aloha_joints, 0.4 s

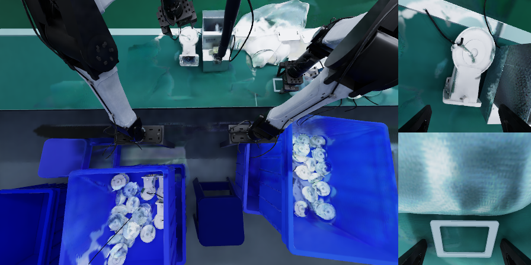R joints -33 101 56 -44 0 57, 242 -405 397, 1 0 -100, -100 0 -1, 90. L joints -27 112 99 -60 -1 -41, 398 54 531, 27 -12 -96, 23 -96 18, 83. Camera -90 -5 961, 17 -1 -98, -1 -100 1
[-0.466, 1.962, 1.733, -1.050, -0.009, -0.721, 0.87, -0.574, 1.769, 0.972, -0.769, 0.001, 1.003, 0.95]

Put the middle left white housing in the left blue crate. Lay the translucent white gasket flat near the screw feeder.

[-0.479, 2.036, 1.792, -1.020, 0.032, -0.574, 0.88, -0.579, 1.781, 0.969, -0.767, -0.007, 1.003, 0.95]
